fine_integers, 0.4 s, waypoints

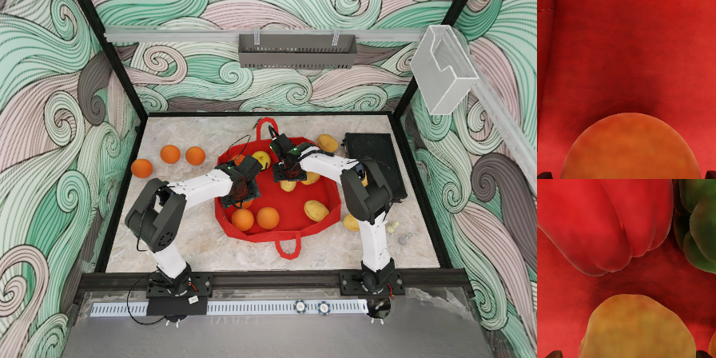R 385 -53 45, 33 4 -94, 8 -100 -2, 73. L 293 120 58, 33 0 -94, 29 -95 10, 85. Camera -200 33 949, 54 -1 -84, -1 -100 1
38546,-5285,4520,-30633,-1153,-5294,7331,29277,11961,5793,30082,4739,5144,8456

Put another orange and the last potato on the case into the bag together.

37258,-14177,13605,-30781,3475,-4571,8810,33905,16924,15266,30228,6097,4763,9600
